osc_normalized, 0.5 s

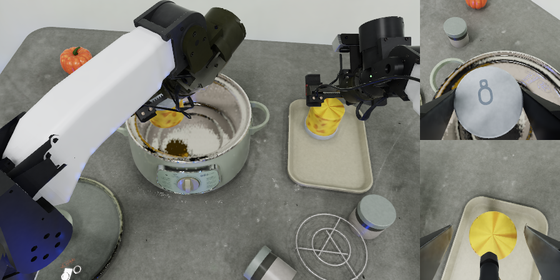R 580 -197 103, 54 18 -82, 19 -98 -9, 88. L 492 134 174, 48 43 -76, 71 -71 5, 74. Camera 73 6 605, 60 6 -80, 9 -100 0

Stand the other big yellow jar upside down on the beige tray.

[-0.123, 0.097, 0.204, 0.524, 0.167, 0.072, -1.00, -0.042, -0.164, 0.214, -0.405, -0.228, -0.028, 0.24]
